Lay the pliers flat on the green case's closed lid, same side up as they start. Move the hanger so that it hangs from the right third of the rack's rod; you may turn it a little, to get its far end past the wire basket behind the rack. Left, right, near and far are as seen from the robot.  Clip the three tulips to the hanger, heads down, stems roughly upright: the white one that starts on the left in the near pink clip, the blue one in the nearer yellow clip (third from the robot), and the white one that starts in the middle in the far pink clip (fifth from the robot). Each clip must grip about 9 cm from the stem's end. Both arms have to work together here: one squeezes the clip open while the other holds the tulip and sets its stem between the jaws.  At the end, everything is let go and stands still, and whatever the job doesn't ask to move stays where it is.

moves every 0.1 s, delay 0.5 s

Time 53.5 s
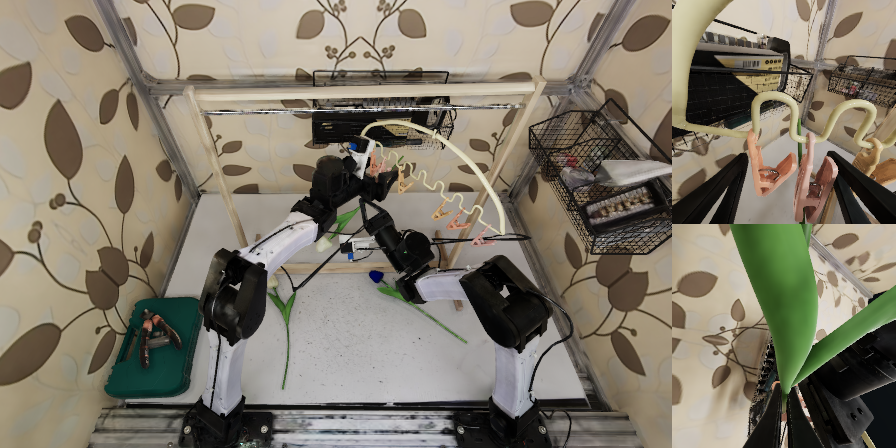C551 R515654399452470582478413455004 L530641416575505566566486426085

hold
hold
L499501498
L497501496
L492502492
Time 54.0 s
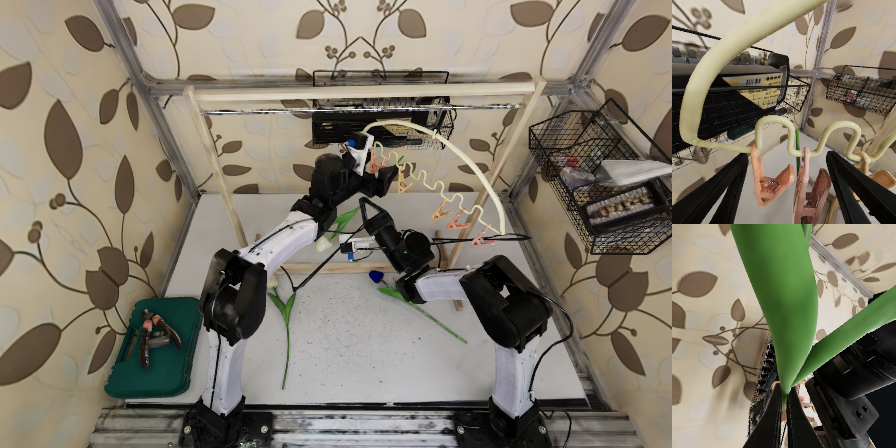C551 R515654399452470582478413455004 L530638416575500566566486426085

L487502488
L481500481
L477489475
R501500500 L478480474504501498500
R501500501 L481477475505502498500
R506501506500502501508 L489482482504502498500
R510503511499503502508 L495489487502502499500
R516505518498505502506 L498495490
R520512524496507502500 L499497491
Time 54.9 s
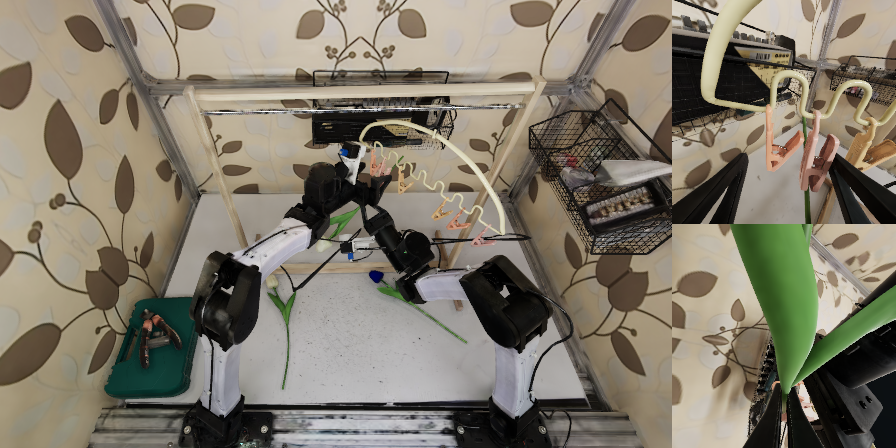C551 R515654399452470582479413455004 L524643413574505567567484428085

R525519528495510503506 L499496491
R528525530493511503506 L499495491
R526528527492510503513 L499494492
R524528524492510502511 L499494494
R520525519493508502511 L500496497
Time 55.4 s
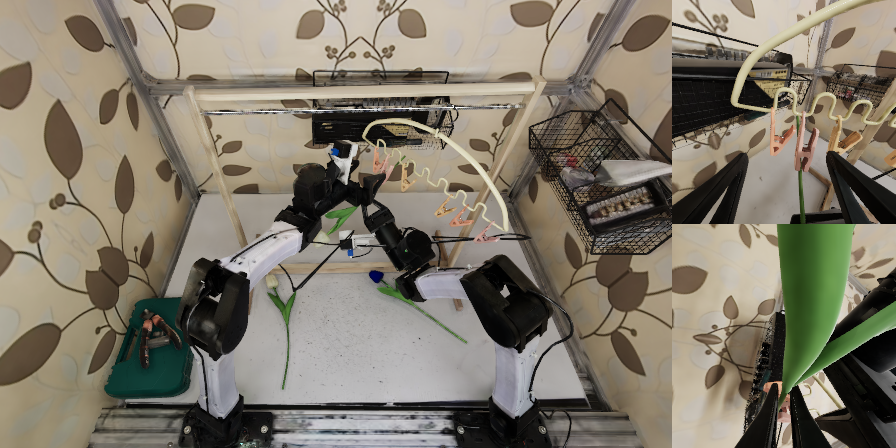C551 R516650400454466582481414453012 L521639410574501567567486427085

R515524515494507501506
R512526507494504500508 L502503499
R511527500494503499506 L503503497500500501500
R512532492492503499500 L508499488502500502500
R514536486490503500500 L511495480503499504500
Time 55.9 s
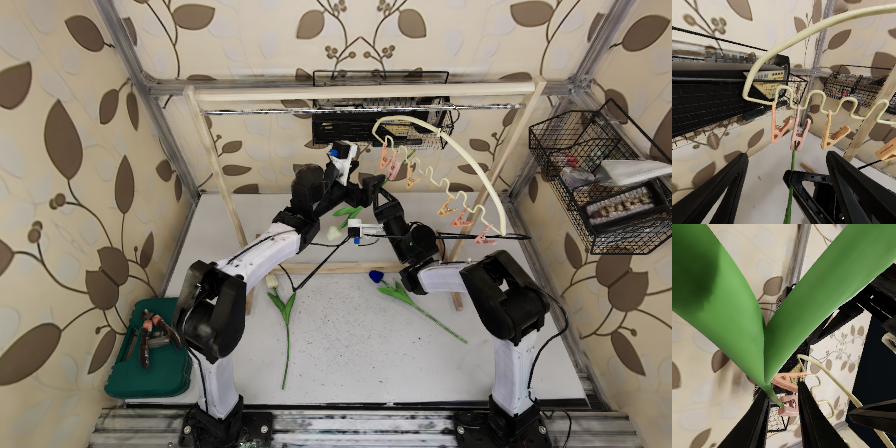C551 R524651407465465587480412456029 L520638408575501567566486426085

R515535483486505502500 L518489469506499505500
R517527481484507504500 L521485465507498506500
R513520484486507505500 L515491473506497506500
R512527483482507505500 L514496476505496507460
R514540483478509505500 L514501476504495509460
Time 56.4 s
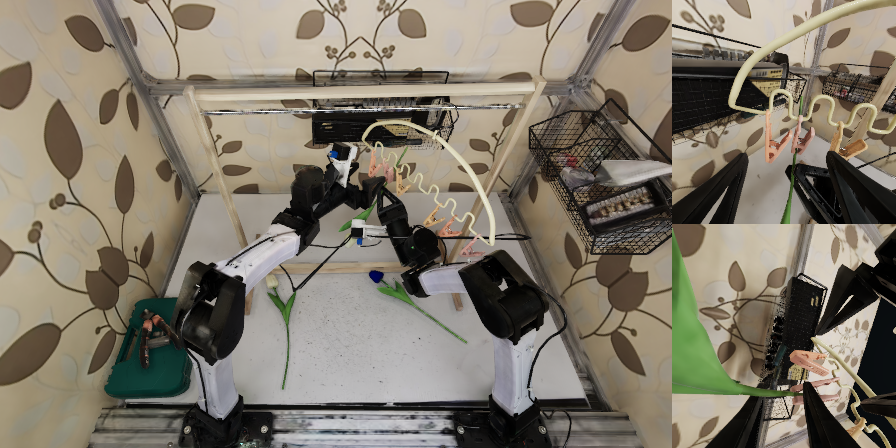C551 R528655406469466589479411459038 L521639406575502566565486426085

R514545485477508503500 L512504481503495508474
R516548483476509504500 L515501476504496509494
R518551481475510504500 L514499474504495509500
R517550482476509503500 L511502479503495508500
R517551480476509503500 L513501475504496508500
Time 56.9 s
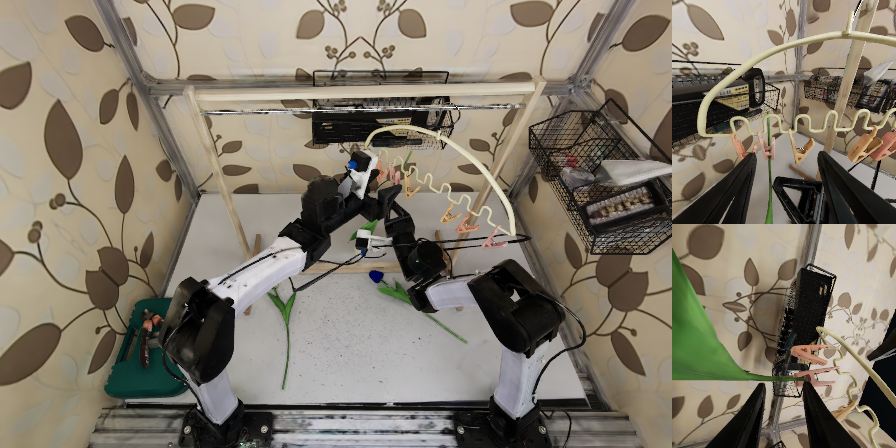C551 R533658399478475594483406471038 L530631391577498564563495423057

R519555477474510504500 L514501476504495509500
R517553478476509503500 L512503480504495509500
R518554476475509503500 L514501476504496509500
R520557473473510504500 L514499475505495509500
R518552477476509502500 L509499483504495508500
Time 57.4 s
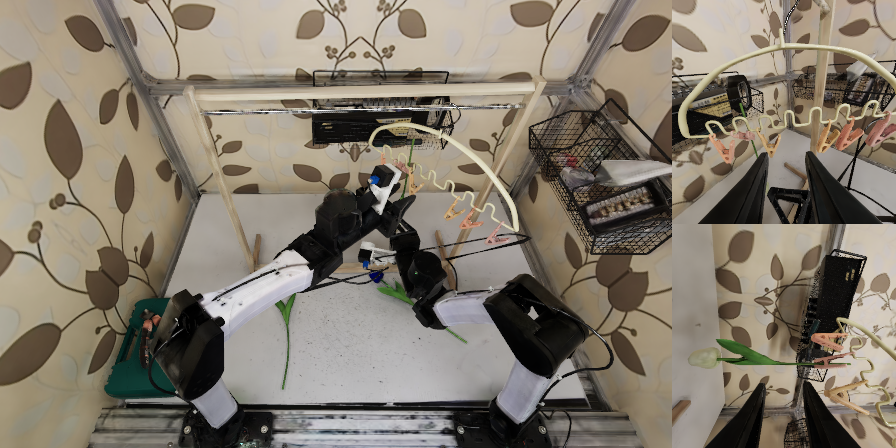C551 R537666392488493599489401492038 L537628379577499563563504423041

R519554474474510502500 L508498486504495507500
R521558472472511502500 L504497493503495506500
R522560468469512503500 L501496498502495504500
R523558467468513504500 L500494499502496502500
R522555468467513504492 L499493501502497501500
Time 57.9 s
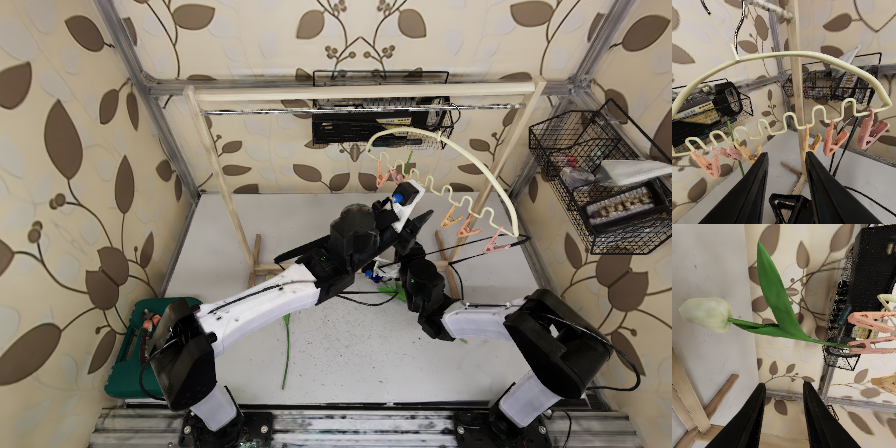C551 R541676384496514599499401514038 L544627367578501563563513423041

R521549470467514505492 L498493502502497501500
R520545470467514505495 L498492502502497501500
R519543469466513505500 L499493502501497501500
R519542468466512505500 L499493501
R518541468465512505500 L500496500
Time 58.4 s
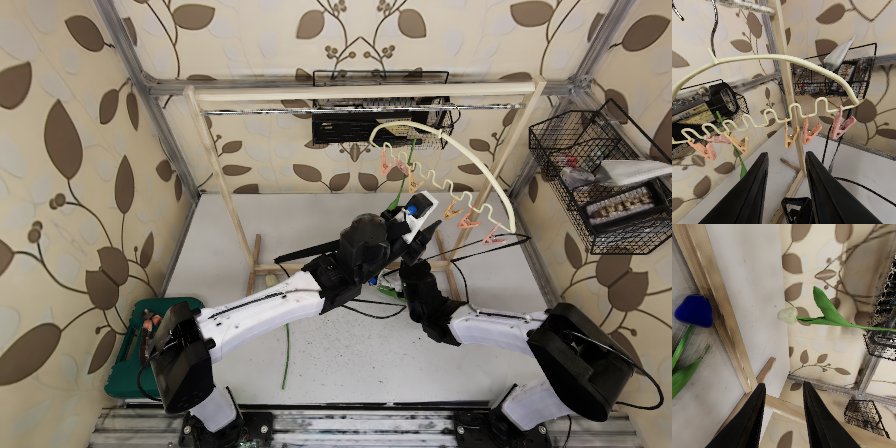C551 R546688377504539592511408539036 L546628363576503565563518424041

R520541469464513505500
R519542469463513504500 L500502501
R518543467462512504500 L501501500
R518542464461512504500 L501500500
R517540463461512505500
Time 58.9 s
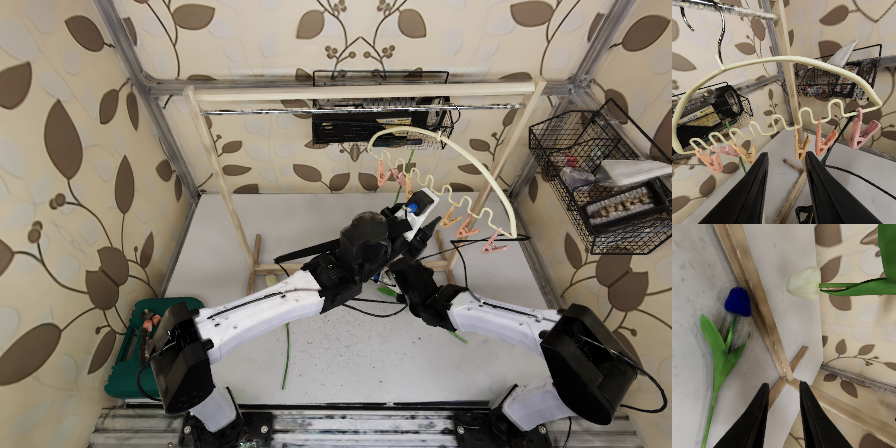C551 R548694372509564576529425560031 L546625364575502566565519426041

R516537463463511505500
R514532465469509503500
R513529465472507501500
R513527467473506501500
R513526469474507501500
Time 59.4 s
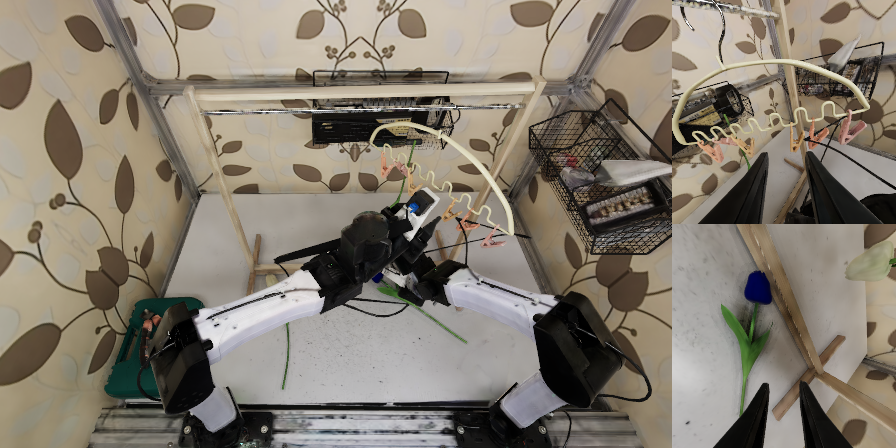C551 R551701369509585552546451574031 L546626364574503567565519427041

R513524471476506500500
R512523470477506500500
R511522470477505500500
R512520472480504499500
R511517474483503498500
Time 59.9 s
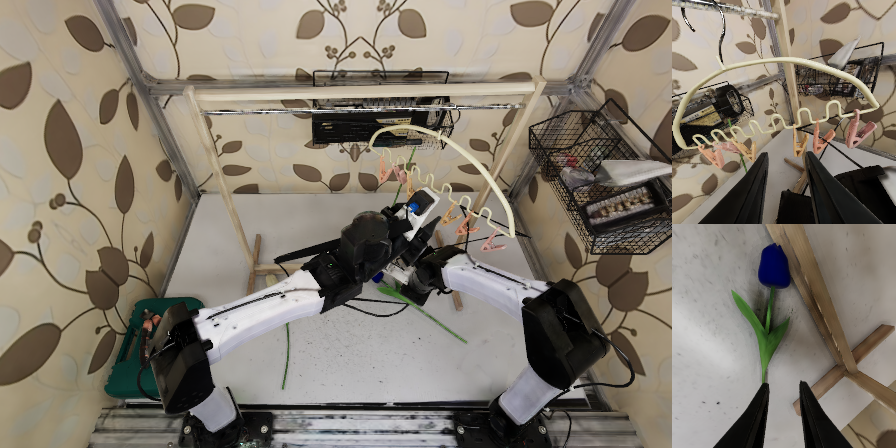C551 R552706366506595531556472578031 L546626364574503567565519427041

R511515475485502498500
R510515476486502497500
R511514477486502497500
R510513479488501497500
R508509483491501497500
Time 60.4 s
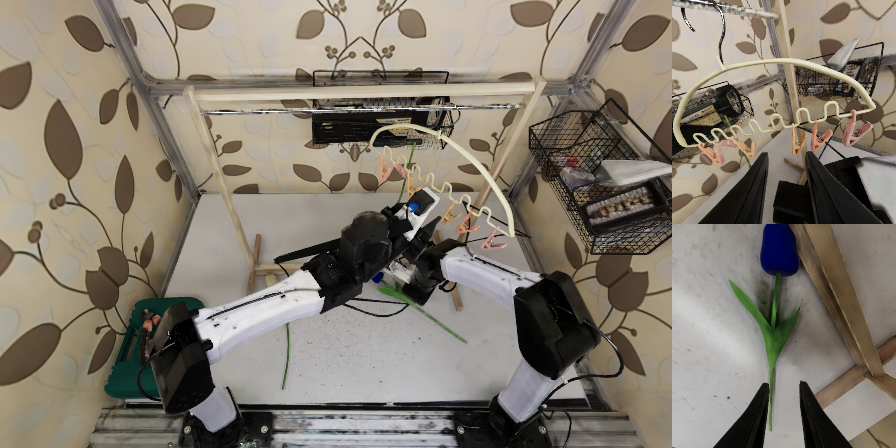C551 R553709364503598519561483578031 L546626364574503567565519427041

R506505488494500498500
R504503491496500498500
R503503495
R502502497
hold
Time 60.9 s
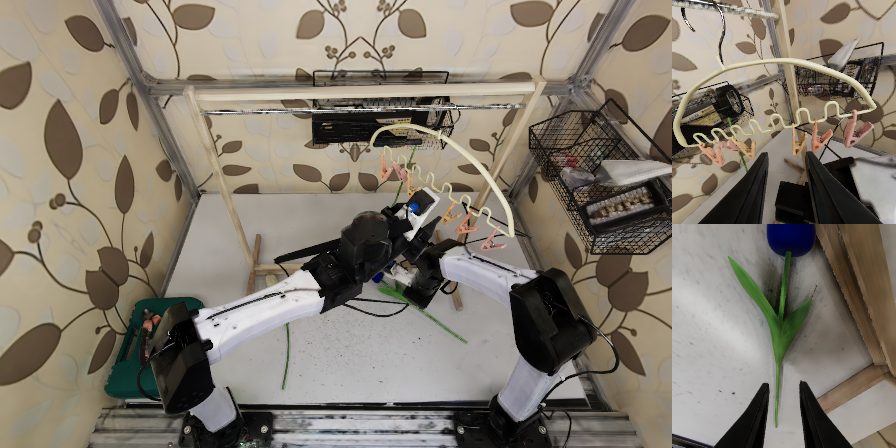C551 R555711361503599512562489578031 L546626364574503567565519427041

hold
hold
hold
hold
hold
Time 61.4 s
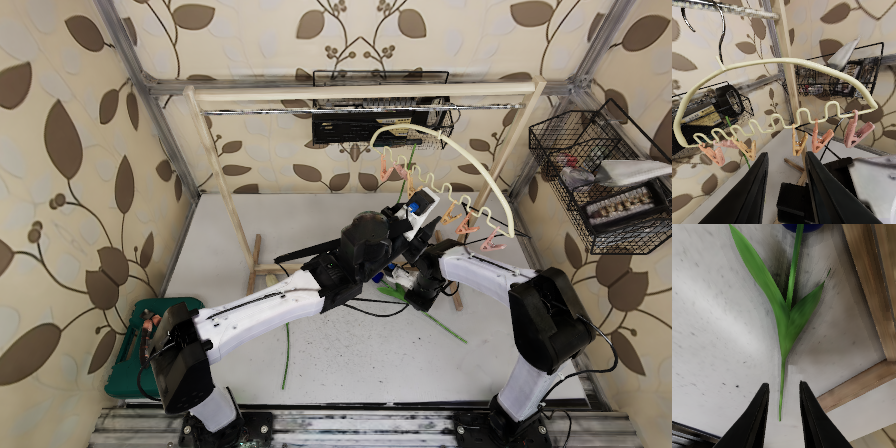C551 R556712358505600507562491578031 L546626364574503567565519427041

hold
hold
hold
hold
hold
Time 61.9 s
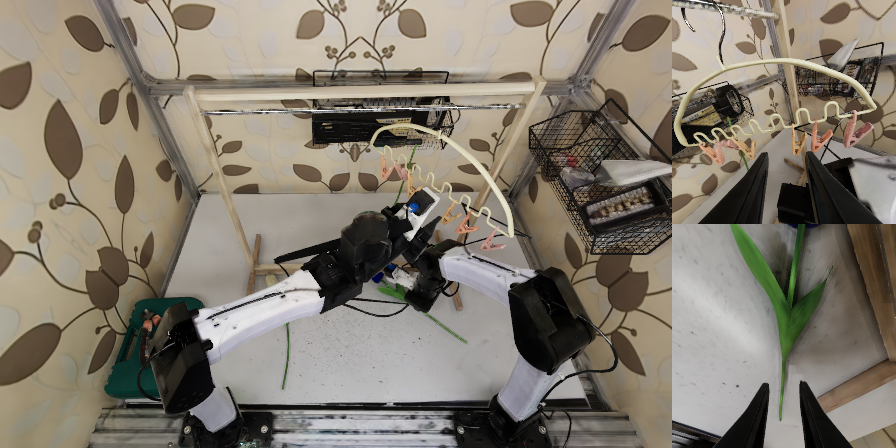C551 R556712358505600507562492578031 L546626364574503567565519427041

hold
hold
hold
hold
hold
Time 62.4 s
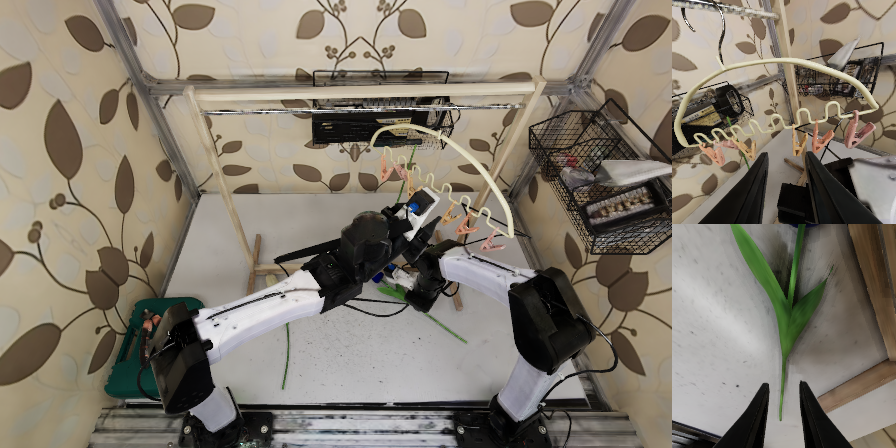C551 R556712358505600507562492578031 L546626364574503567565519427041

hold
hold
hold
hold
hold
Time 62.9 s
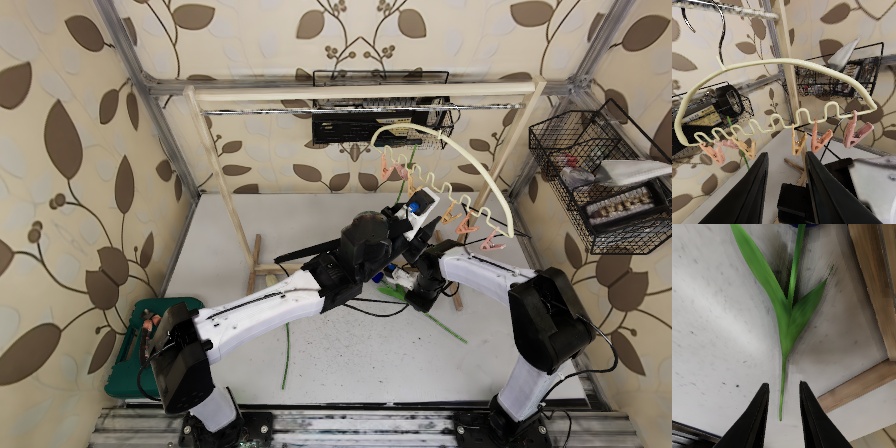C551 R556712358505600507562492578031 L546626364574503567565519427041

hold
hold
hold
hold
hold
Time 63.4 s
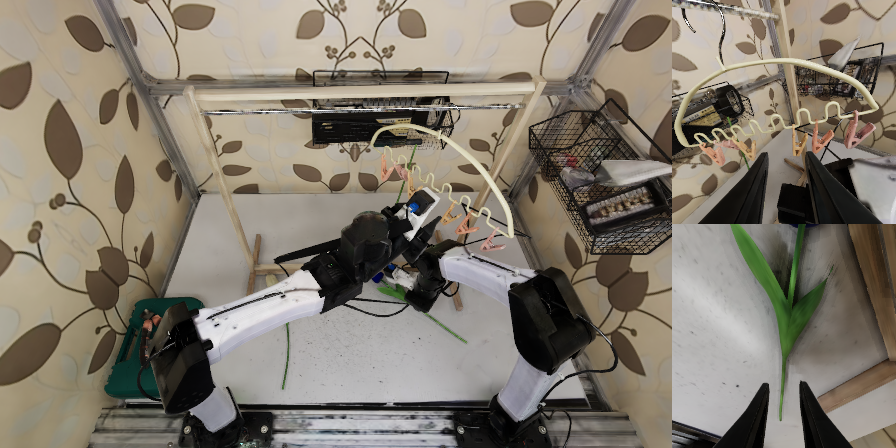C551 R556712358505600507562492578031 L546626364574503567565519427041

hold
hold
hold
hold
hold
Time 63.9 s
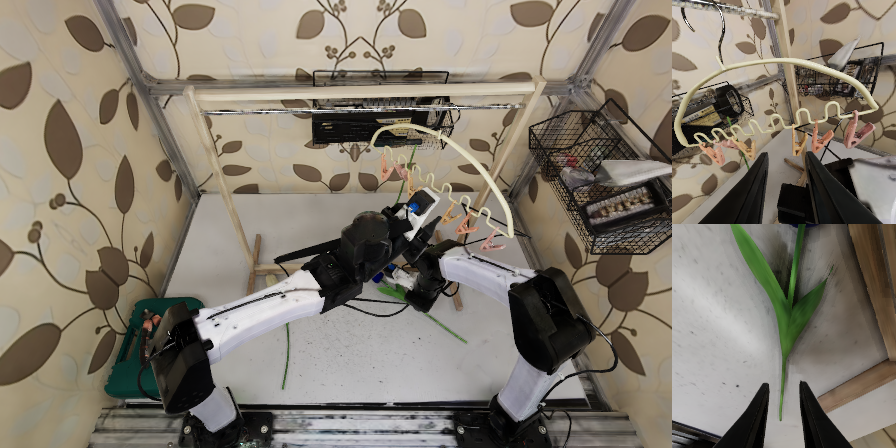C551 R556712358505600507562492578031 L546626364574503567565519427041

hold
hold
hold
hold
hold
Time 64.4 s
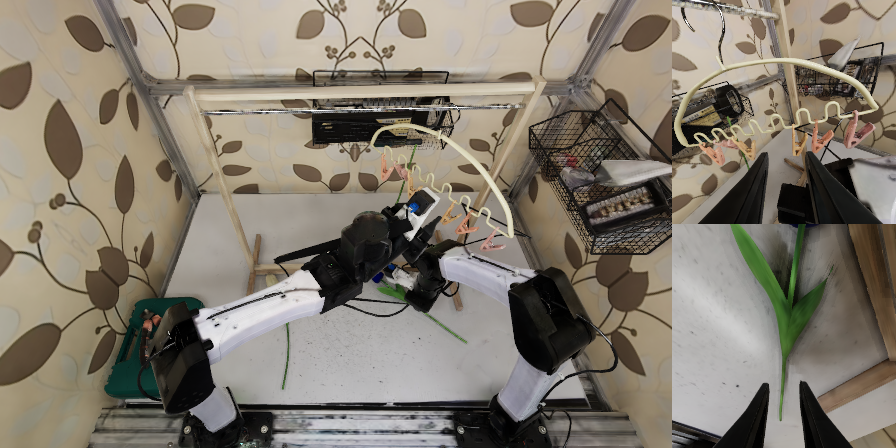C551 R556712358505600507562492578031 L546626364574503567565519427041

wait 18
R501502500
R502505499499501501500
R504511498499503501500
R506516498498504502500
R506519499498504502500
R504520500498504503500
R501520501499503503500
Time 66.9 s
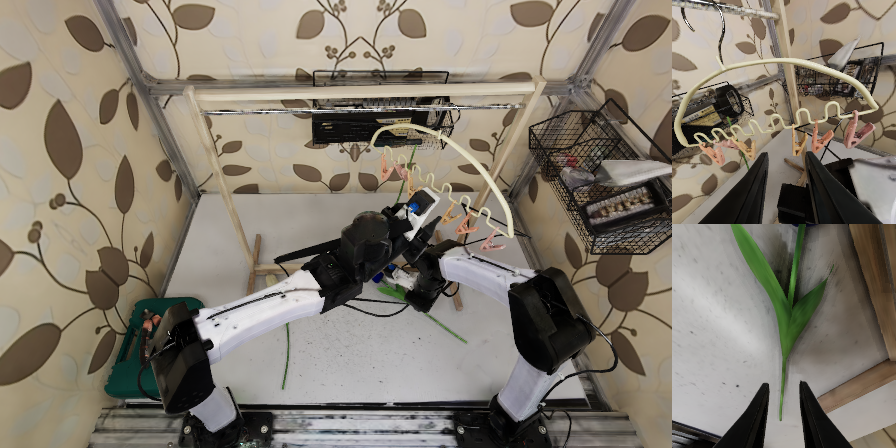C551 R556713357505600506562492578031 L546626364574503567565519427041

R499518502499502502500
R498514503
R498511503
R498507501
R499505500
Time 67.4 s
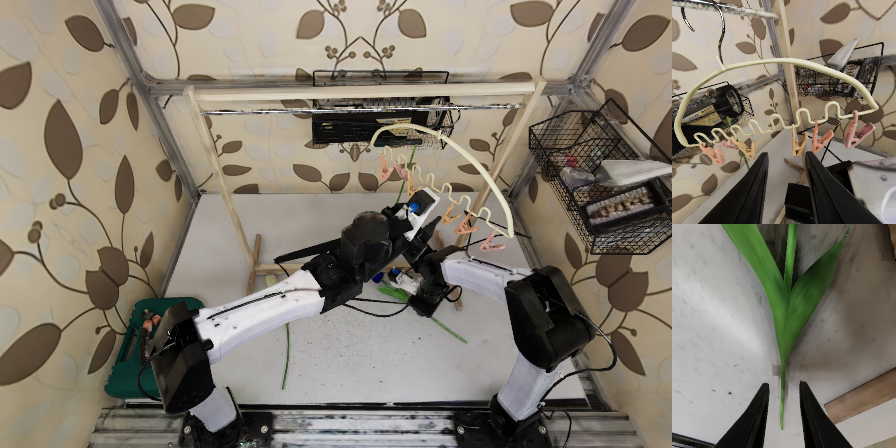C551 R559718356505600505564493576031 L546626364574503567565519427041

R499504500
R499504499
R500504499499501501476
R500504499499501501475
R500503499499501501489
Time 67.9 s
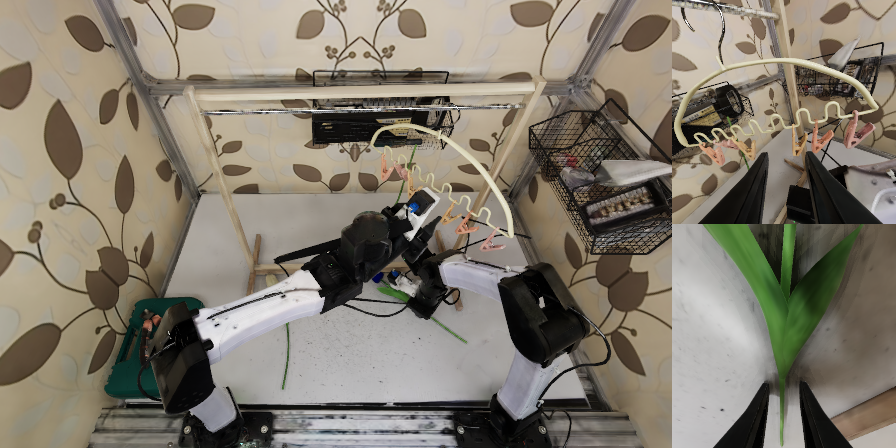C551 R559722357504600505565493576031 L546626364574503567565519427041

R501503499
R501503499
R501503499
R501502499
R501501499
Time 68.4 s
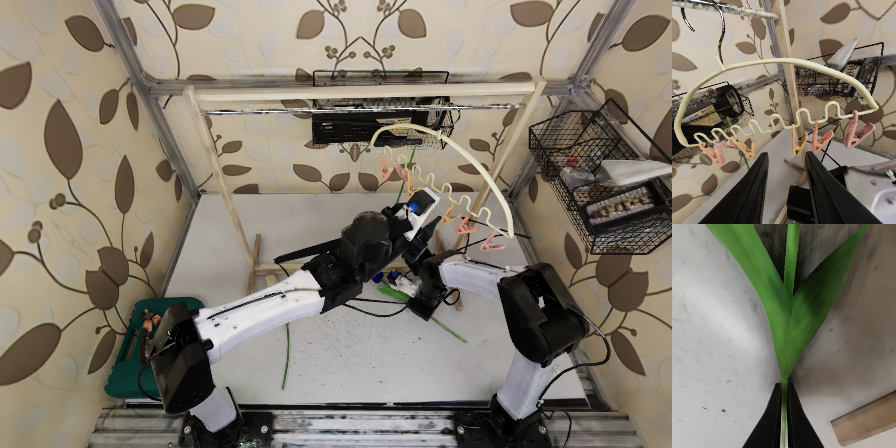C551 R558722357503600505565494576005 L546626364574503567565519427041

R501494497
R500487494
R499480494502499499500
R499472493505497498500
R499469497512493497500
R498470500518489495500
R499474503521486493500
R500475509524484492500
R499473516526484492500
R498470519528483492500
R496468521529483492500
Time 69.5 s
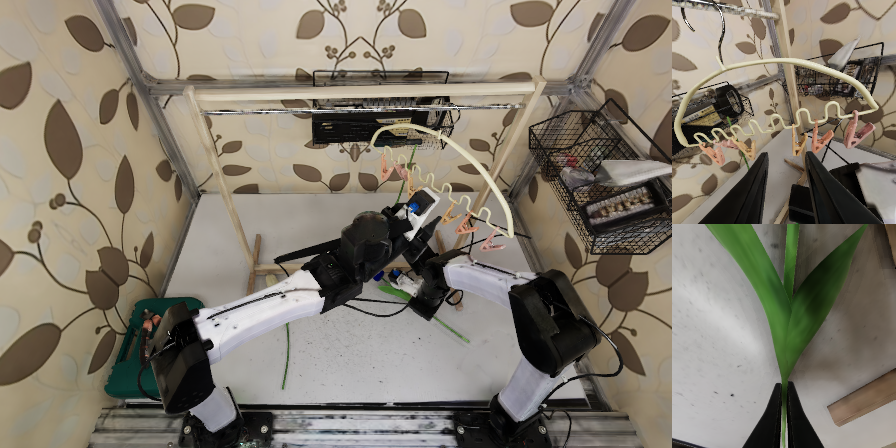C551 R558717355504600509564491577005 L546626364574503567565519427041

R496467521529483492500
R496465522529484492500
R495463523530484492500
R494461523530484492500
R493460522531484493500
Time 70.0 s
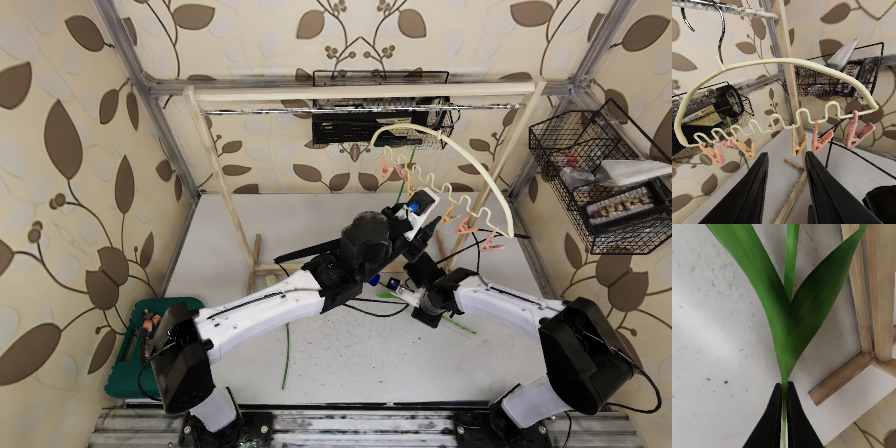C551 R558711354508594532547468582005 L546626364574503567565519427041

R493458522531484493500
R492456521531484494500
R491453521532484494500 L503503502
R490452521532483494500 L505506503500501500500
R490451520532483494500 L512513506500502499500
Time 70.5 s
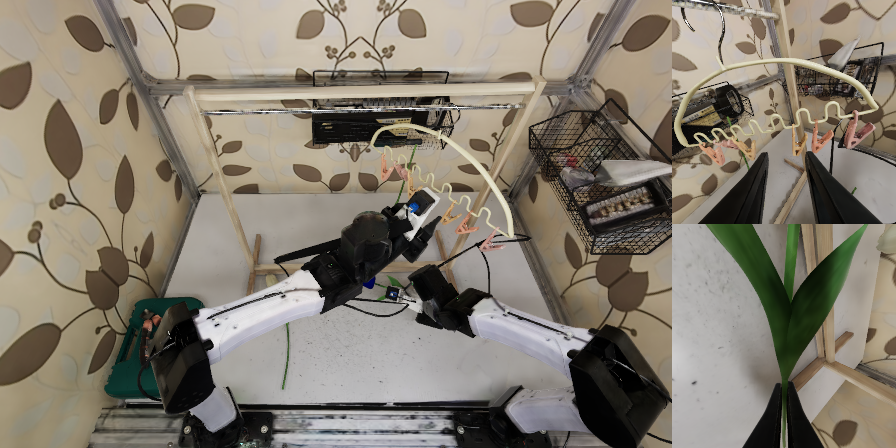C551 R558703357506581558525442578005 L546626364574503567565519427041

R491449520532484495500 L517518509500503499500
R490448518533483496500 L520520510500504498500
R490446518533483497500 L521520510499504498500
R489445516533483497500 L516511507500503497500
R488442515534482497500 L511503505500503496500
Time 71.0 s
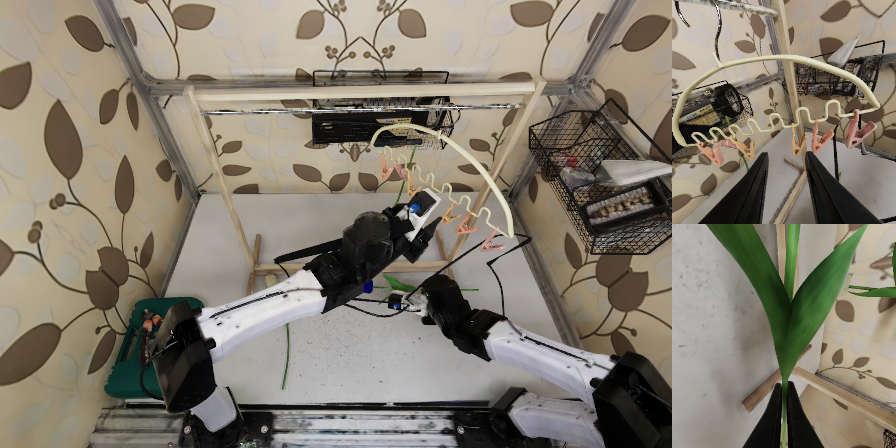C551 R556696361497561579504421561005 L547627364574504567565519427041

R488442513534481497500 L505494502501502495500
R489443511534481497500 L502489501501501495500
R488444510534481496500 L500490501501501496500
R487445508534480496500 L500492501500501497500
R487445506534480496500 L500495501
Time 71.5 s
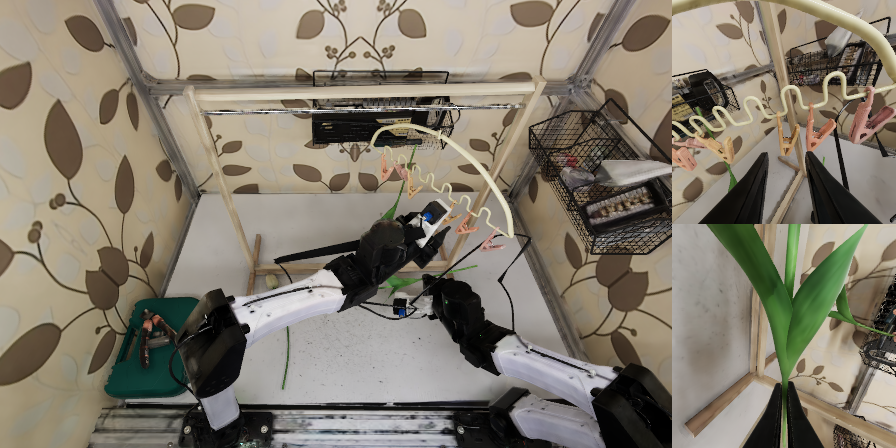C551 R555687365484539591486408537005 L555638367576507564562519424041

R488446503533481497500 L500496501
R488451499529484498500 L499497502
R489454497526486498500 L499498502
R491457497524488498500 L499499502
R493459498523490498500
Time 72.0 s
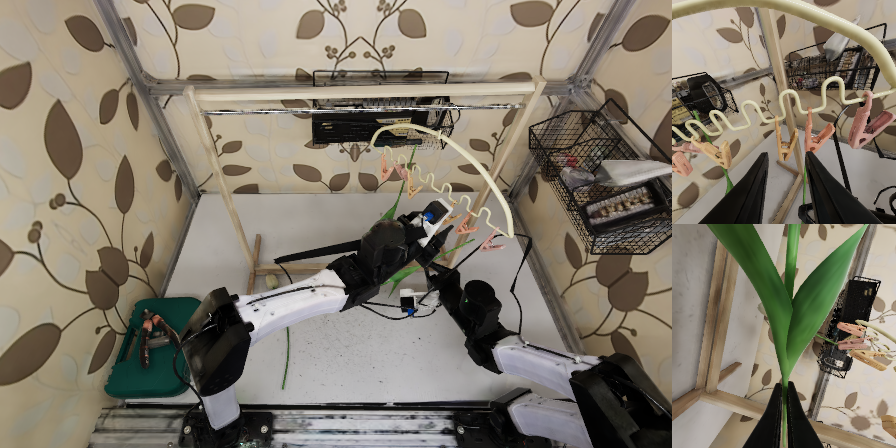C551 R554678369467514593477403507005 L556637367577504563562519424041

R494461500522491498500
R495462500519493499500
R496462500519494500500
R496464500519494499500
R497469500516495500500
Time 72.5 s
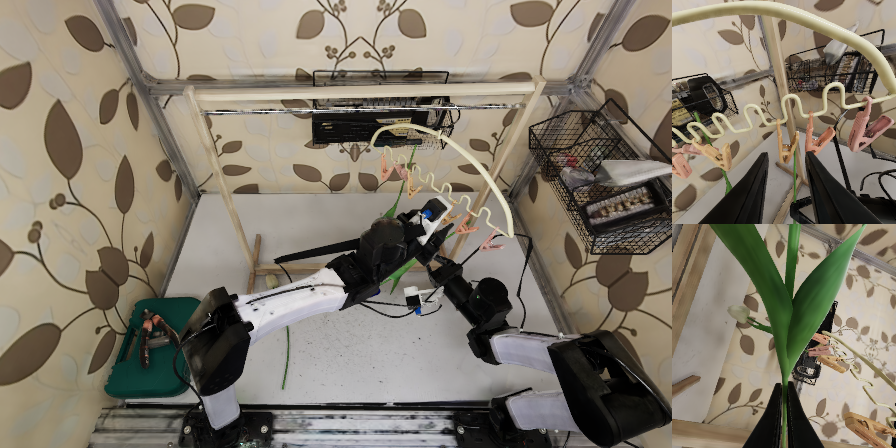C551 R552671371451497587474405483005 L556636368578503563562517423041

R498471500514497500500
R499472498513498501500
R499475499511499501500
R500477500510500501500
R501478500509500501500
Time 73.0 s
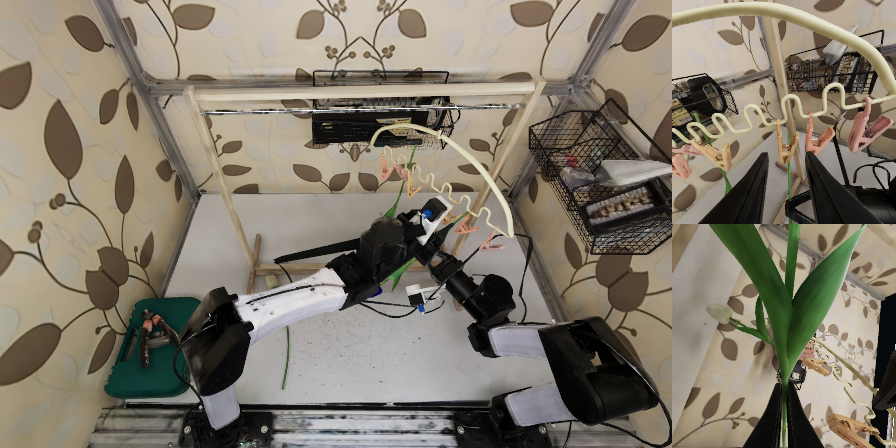C551 R551667371444489582474408470005 L556636368578503563562517423041

R501481500508501501500
R501488500505501500500
R501493500
R501496500
R501497500
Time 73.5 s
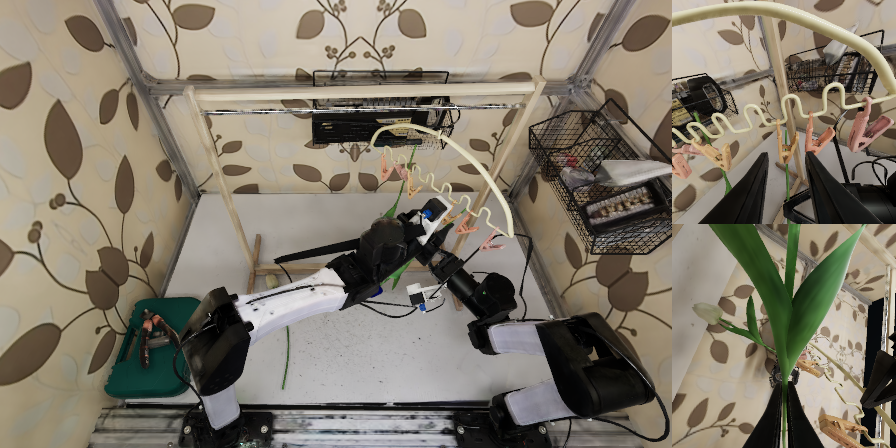C551 R550664371441484579476410463005 L556636368578503563562517423041

R501498500
hold
hold
hold
hold
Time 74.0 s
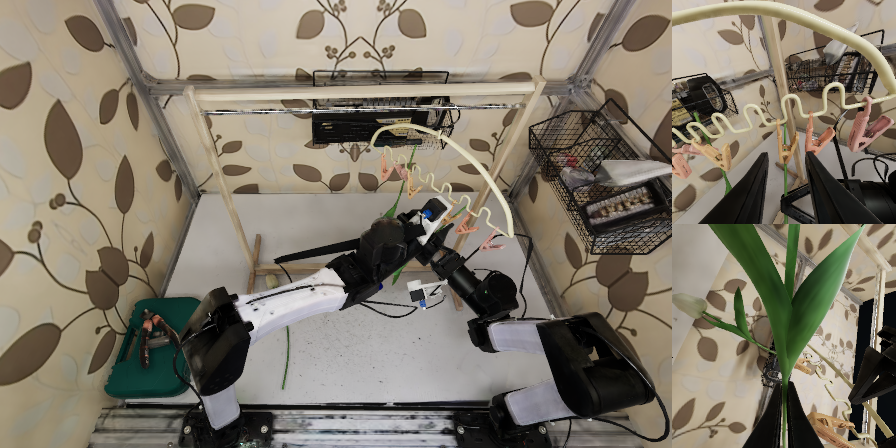C551 R550661371441479578475412459005 L556636368578503563562517423041

hold
R500501500 L502500502
L505500503
R500501499 L510500506
R500502498499501501500 L513501509
R500502497 L514502510
R500503496500501501500 L514503510
R500503496 L513505510
R500504495499501501500 L512506510
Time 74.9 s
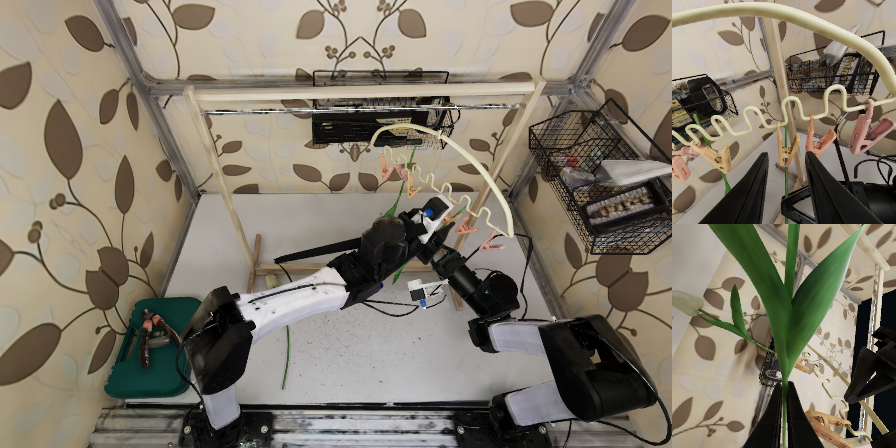C551 R551659371442479578475413458005 L557635368578502563562517423041

R499504494 L509508507498501502500
R498504493500501501500 L507508505498501502500
R497504493 L504508502498501502500
R498505494 L503506500498501502500
R498504495 L501506499498501502500
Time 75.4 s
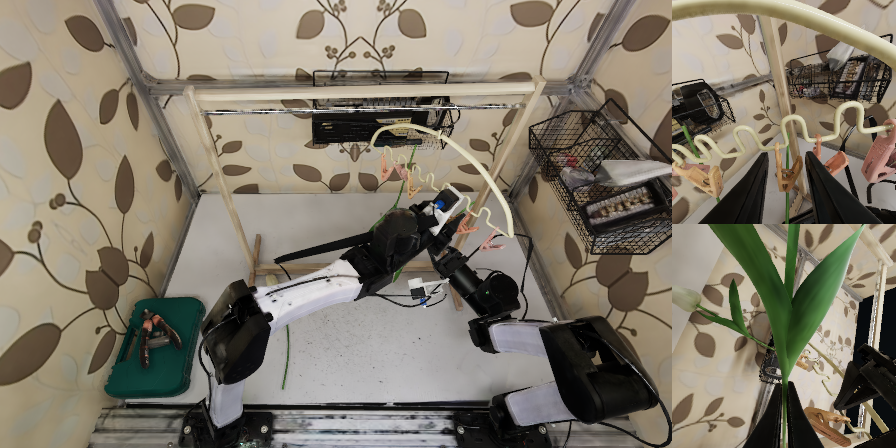C551 R552659371444478580475413458005 L563634373578500563562517424041

R498503495 L501506499498501502500
R498503495 L501506500497501502500
R498503496 L500506500497501501500
R499501497 L499506501496500500500
L499506502496500499500
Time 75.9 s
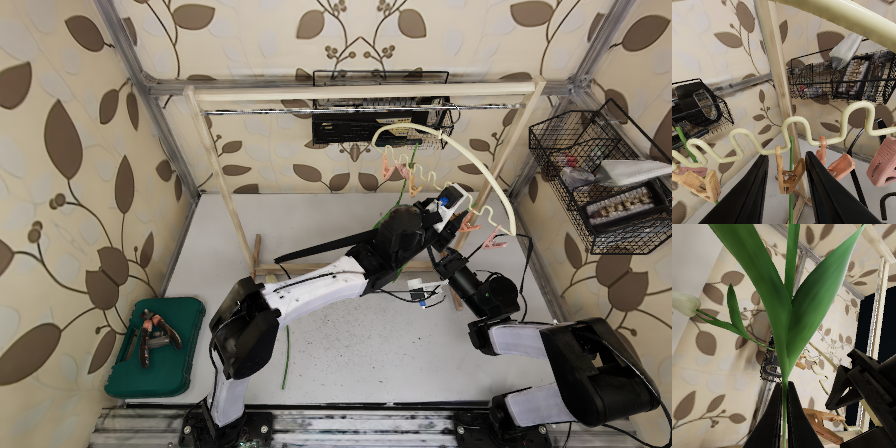C551 R552659371445477581475412459005 L564634375578500563562517424041

L498506503496500499490
L498505503496500498490
L498505503497500499484
L499504501498500499489
L500504499499500500481
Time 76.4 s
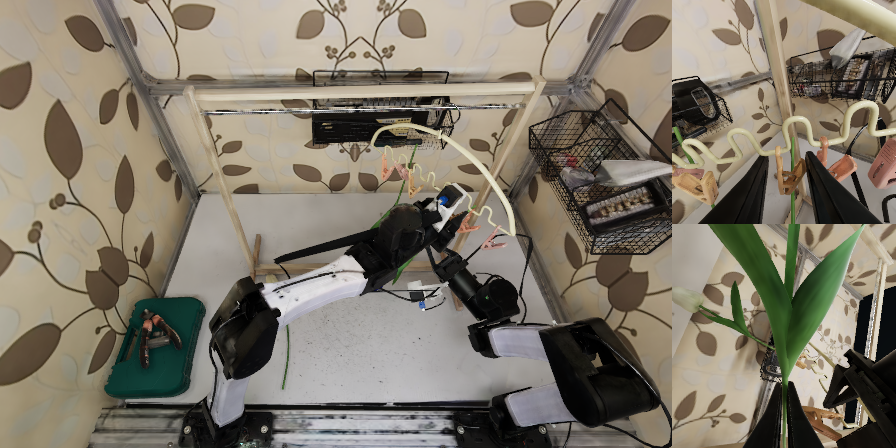C551 R551659369445477580475413458005 L564635375578502563562516423041

L501504498499501501487
L501506497497501504493
L500507497495501507500
L500506496493502510500
L499507496491502513500
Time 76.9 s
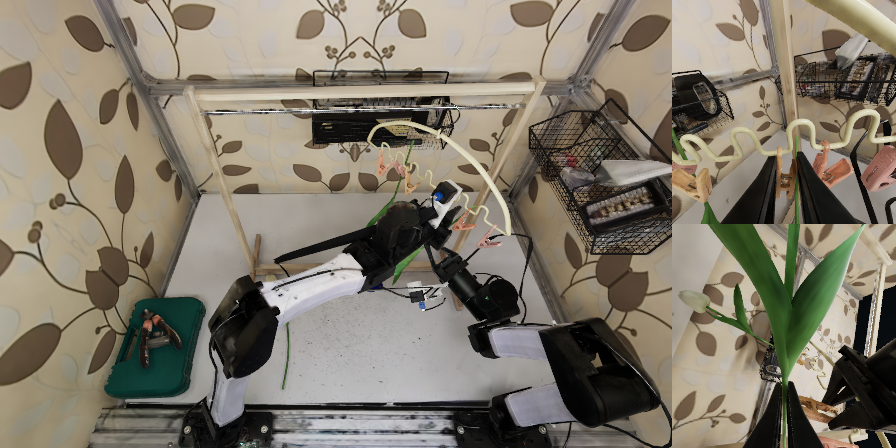C551 R551659369445477580475413458005 L563635377577502563563512423019

L498507495490503514500
L497507495489503515500
L497507495489503515500
L497507495489503515500
L496507495490502515500
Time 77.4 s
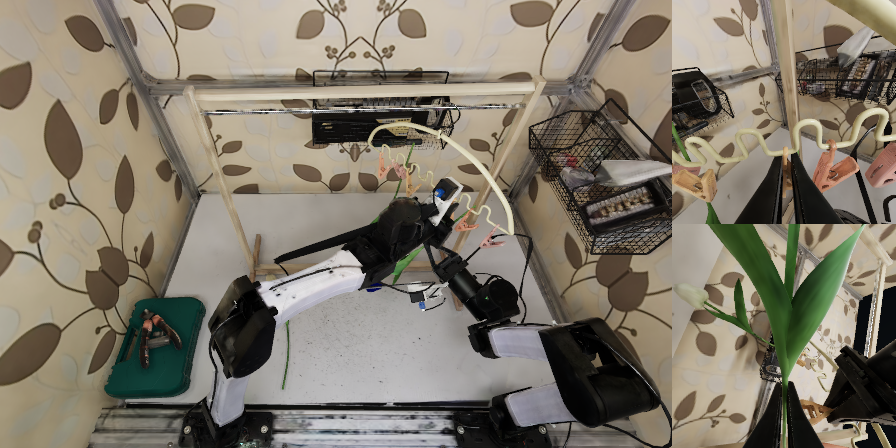C551 R551659369445477580475413458005 L563635377577507563562511423010

L495506495491502514500
L495507496493502511500
L495507496495502509500
L496506497497501506500
L497506498498501505500
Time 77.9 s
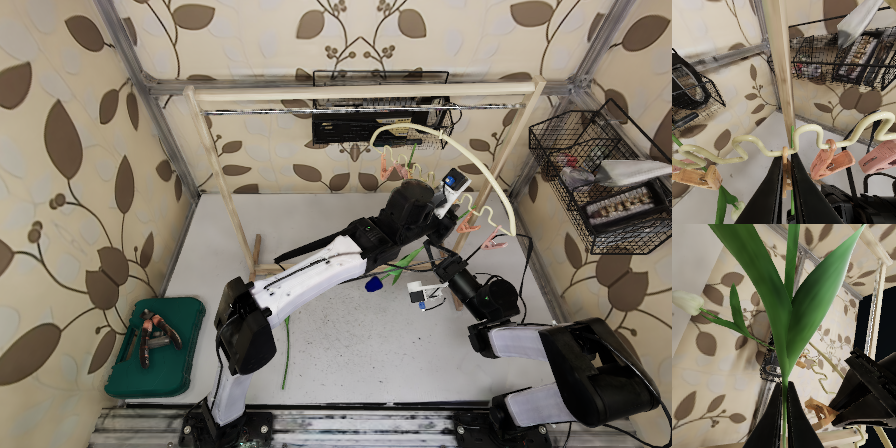C551 R551659369445477580475413458005 L563635375576528558558510419010

L498506499499501503500
L499506500
L500506500
L500506500
L500505500
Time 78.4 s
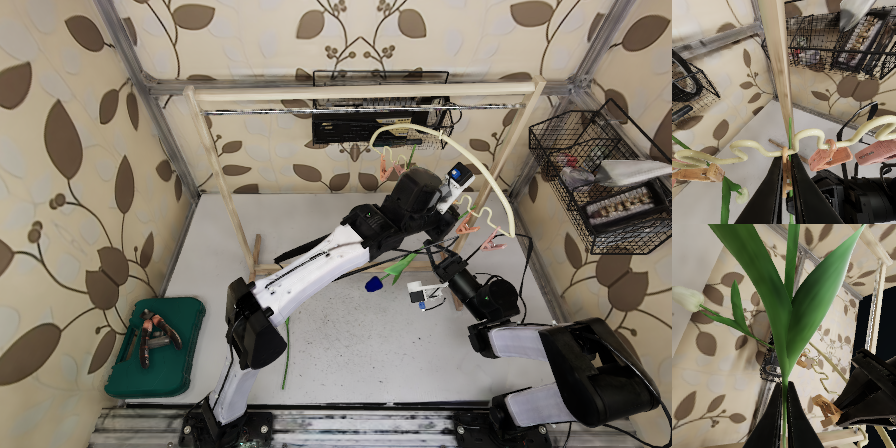C551 R551659369445477580475413458005 L562635374574539555556510418010

L500505499
L501505499
L501505499
L501505499
L500505500
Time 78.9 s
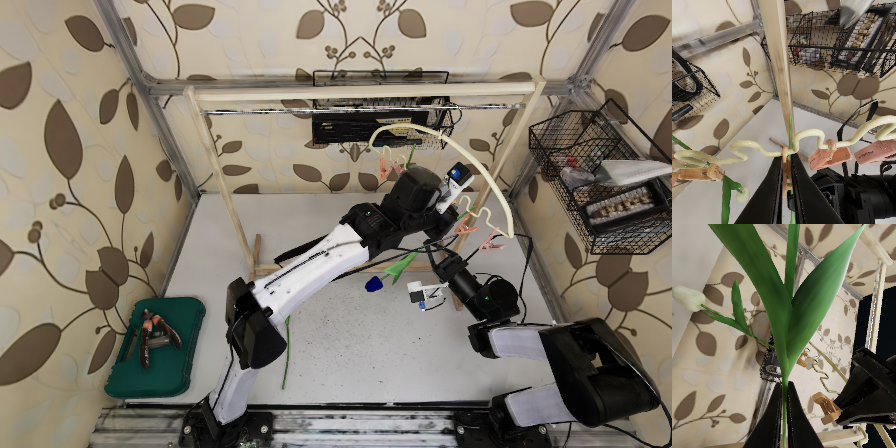C551 R551659369445477580475413458005 L561635374574540554555510417010

L500505500
L501505499
L501505499
L500504500
L500504500
L500504500
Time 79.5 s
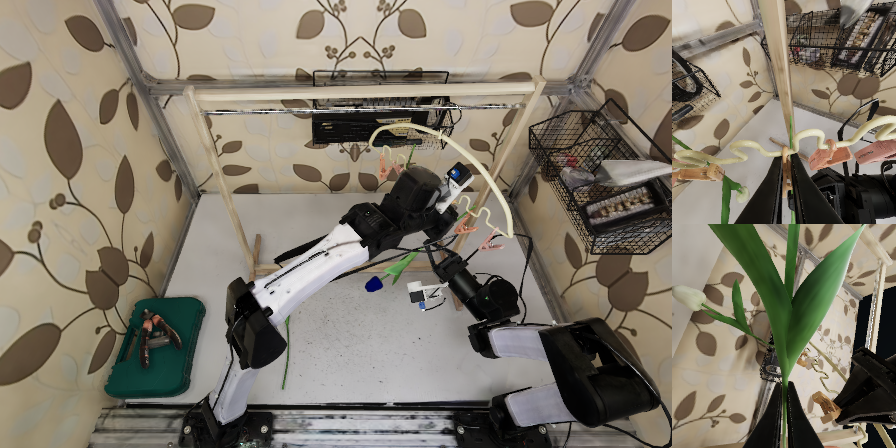C551 R551659369445477580475413458005 L561635374574540554555511417010

L500504500
L500504500
L500504500
L500504500
L500504500
L500504500
L500504500
L500503500
L500503499
L500503499
L500503499
R498499499 L500503499
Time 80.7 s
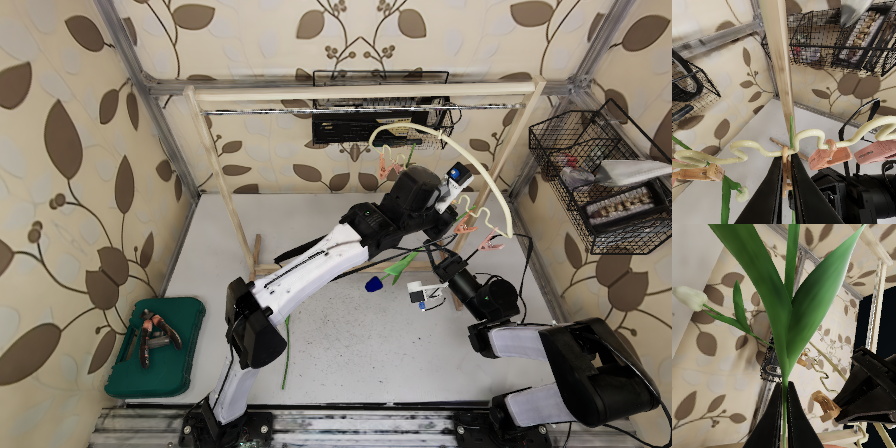C551 R551660369445477580475413458005 L561635375574540555555511417010

R496498499 L500503499
R493496497 L500503499
R491492496 L500502499
R492488495 L500503499
R493486496501503500500 L500502499
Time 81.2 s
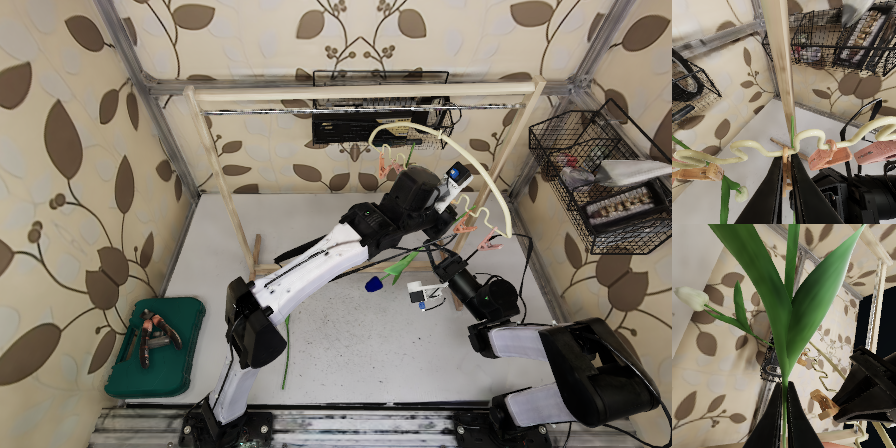C551 R551660369445477580475412458005 L561635375574540555555511418010

R496486498500504500500 L500502499
R498486501500505500500 L500502499
R501488503500505500500
R502487505501504500500
R502486504501504501500
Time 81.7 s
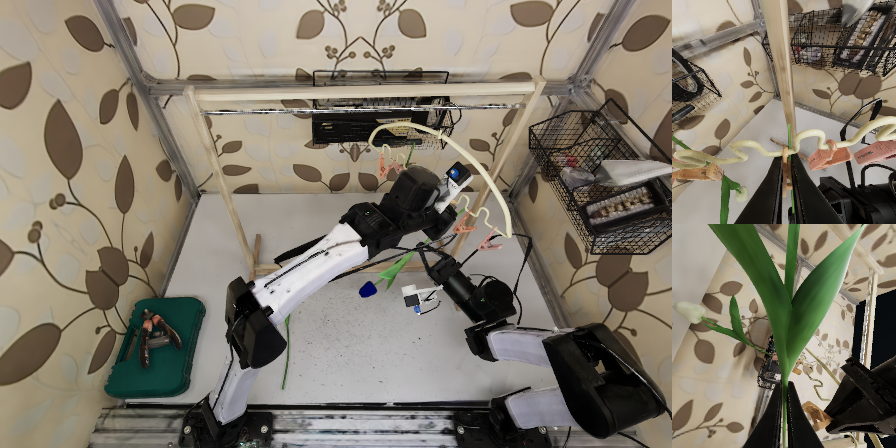C551 R546659366442478578477412458005 L561635375574540555555511418010

R501484503502503501500
R500483503503503501500
R500484504503503501500
R500486505502503501500
R501486505503503501500
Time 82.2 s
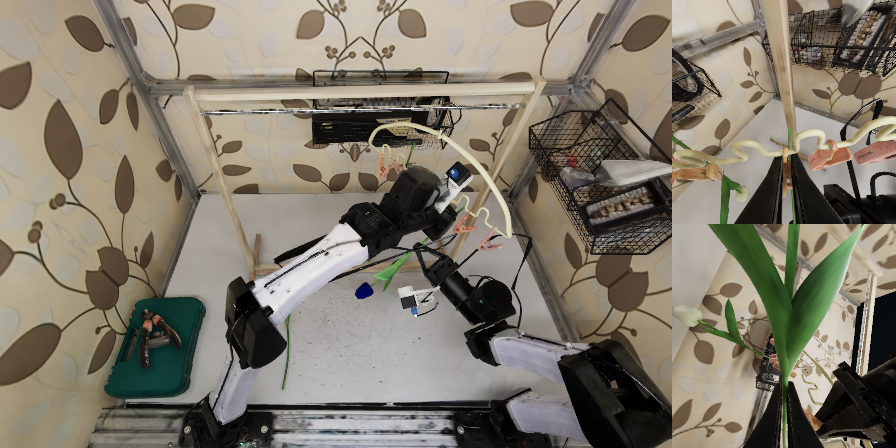C551 R544657365442480579475412460005 L561635375574540555555511418010

R502486505503503502500
R502486505503503502500
R502487504503503502500
R503487504503503501500
R503488504503503501500
